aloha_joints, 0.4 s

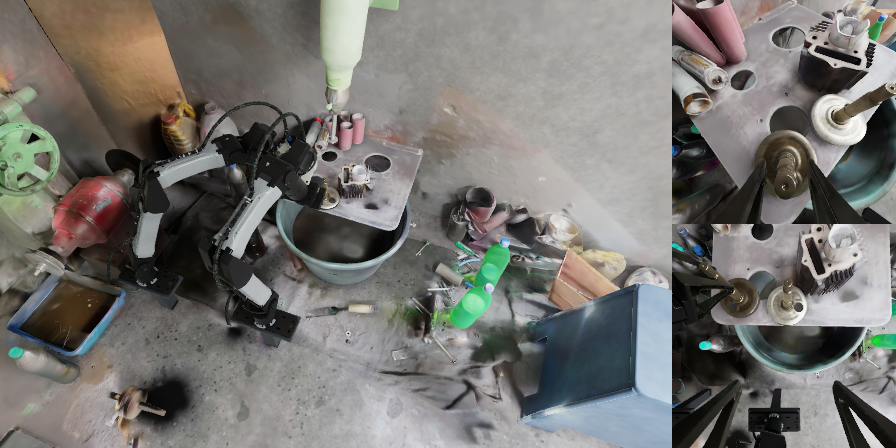R joints -14 78 99 -84 -6 -11, 276 -271 509, 47 -1 -88, -2 -100 0, 93. L joints -40 120 119 -44 4 4, 427 -158 439, 50 -52 -69, -72 -69 0, 41. Camera -377 -610 1354, 56 21 -80, 34 -94 -1
[-0.704, 2.091, 2.083, -0.760, 0.077, 0.076, 0.44, -0.239, 1.353, 1.724, -1.463, -0.101, -0.196, 1.00]

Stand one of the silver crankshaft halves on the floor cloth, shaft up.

[-0.707, 2.110, 2.103, -0.755, 0.071, 0.067, 0.00, -0.239, 1.353, 1.724, -1.463, -0.101, -0.196, 1.00]
